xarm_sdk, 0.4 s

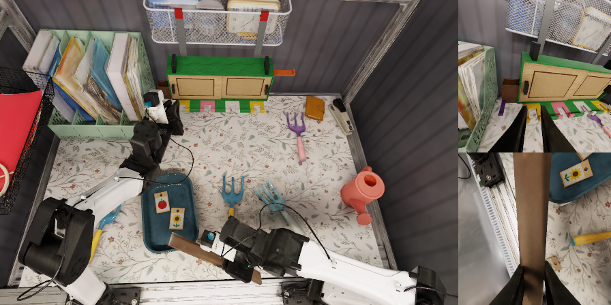R 84 -42 132, -5 43 -90, 91 -35 -22, 25. L 515 113 252, 97 -23 -7, -21 -95 21, 22. Camera 12 -1 908, 46 -7 -89, -4 -100 5
right.set_servo_cartesian([84.2, -42.1, 132.5, -166.3, -22.1, 63.7])
right.set_gripper_position(231)
left.set_servo_cartesian([515.2, 113.3, 251.8, 108.1, -77.1, 58.9])
left.set_gripper_position(204)

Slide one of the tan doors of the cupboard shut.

right.set_servo_cartesian([126.3, -35.0, 166.7, -155.2, -32.5, 57.0])
right.set_gripper_position(0)
left.set_servo_cartesian([496.8, 103.5, 247.1, 109.1, -65.7, 46.1])
left.set_gripper_position(197)
